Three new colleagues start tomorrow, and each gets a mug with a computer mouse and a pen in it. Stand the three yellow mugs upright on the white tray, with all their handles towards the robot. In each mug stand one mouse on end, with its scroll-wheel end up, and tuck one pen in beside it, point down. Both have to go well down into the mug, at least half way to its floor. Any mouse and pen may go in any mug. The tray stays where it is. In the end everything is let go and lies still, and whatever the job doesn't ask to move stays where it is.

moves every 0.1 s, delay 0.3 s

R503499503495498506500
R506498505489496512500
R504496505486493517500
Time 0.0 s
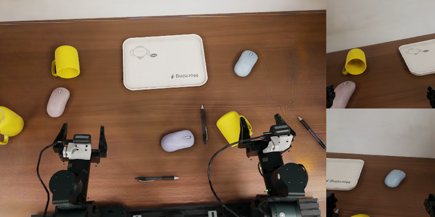C569 R569678310492507599600496508087 L448679306501512599598520497088

R497487504488490520500
R493490502488487521500
R493494501487487521500
R493496500488487521500
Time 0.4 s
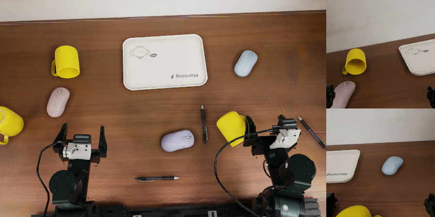C569 R574681311492523597599511506087 L448679306501512599598520497088

R492496500489486520500
R493497499490487520500
R495498498491487520500
R496498497493487520500
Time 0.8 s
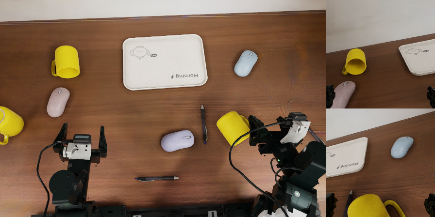C569 R576685311479538590593536507087 L448679306501512599598520497088

R498499497494487519500
R498500496497487519460
R500501495499488518460
R501503493502489518472
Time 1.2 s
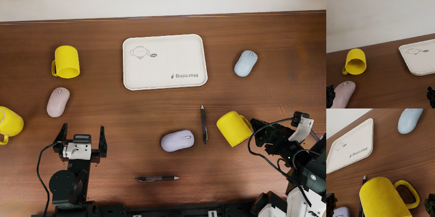C569 R576691308462547579579561502087 L448679306501512599598520497088

R503506493504490518490
R503508493507492517500
R504511494510494515500
R505504499513496506500
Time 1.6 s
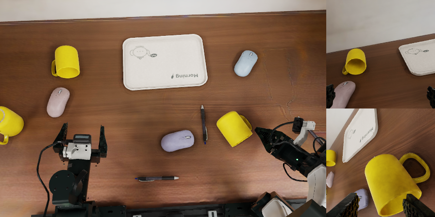C569 R576698303443545569557582494039 L448679306501512599598520497088

R504504501513497504500
R502503501511498505500
R500507499507499509500
R502504501508500504500
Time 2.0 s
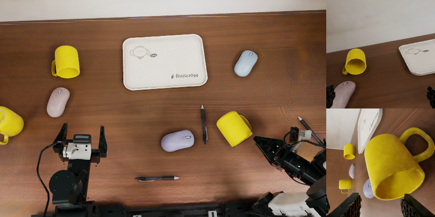C569 R574703299432533565540592495039 L448679306501512599598520497088

R502498504509500500500
R500494505508501499500
R498492504506501500500
R497492503505501501500
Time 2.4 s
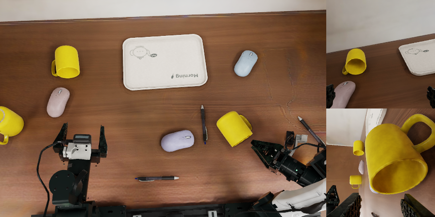C569 R572705297427525563531595497039 L448679306501512599598520497088

R494492502504500501500
R492491501504499501500
R492491501504499501500
R495493502504500501500
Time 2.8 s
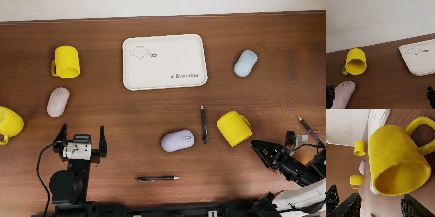C569 R572705297427524564530595499039 L448679306501512599598520497088

R497494503504501500500
R499495503504501500500
R499495503503501500500
R499495503503501500500
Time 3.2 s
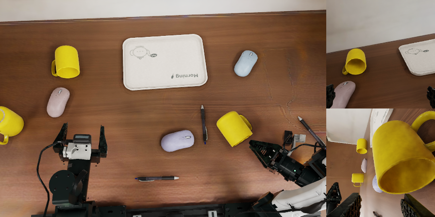C569 R570704297426523563529596500039 L448679306501512599598520497088

R499495503503501500500
R500496502503501500500
R500498502
hold
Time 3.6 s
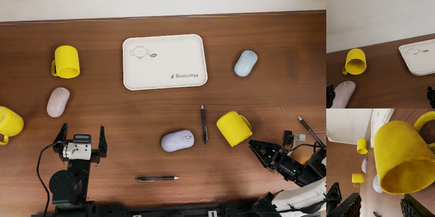C569 R570703297426522563529596501039 L448679306501512599598520497088

hold
hold
hold
R494502502499500500500
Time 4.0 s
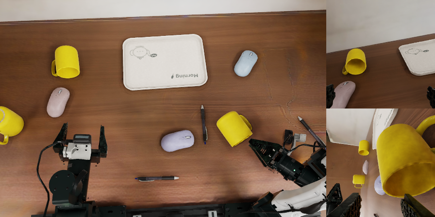C569 R570702298426521564529596502039 L448679306501512599598520497088

R489504505498501501500
R487503507496502504500
R488501509493503508500
R489500509490503511500
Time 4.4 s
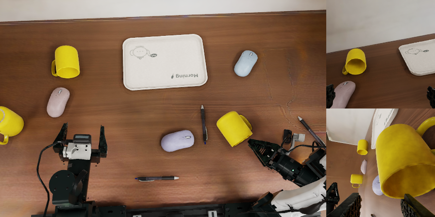C569 R568704298426523564535593507039 L448679306501512599598520497088

R490499508488504512500
R493499504487504513500
R493499502487504514500
R493501503490503510500
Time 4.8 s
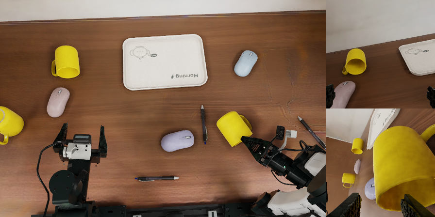C569 R565706302427523565539591512039 L448679306501512599598520497088

R493500503491502509500
R494500504490502509500
R496501506492502507500
R497501507493502506500
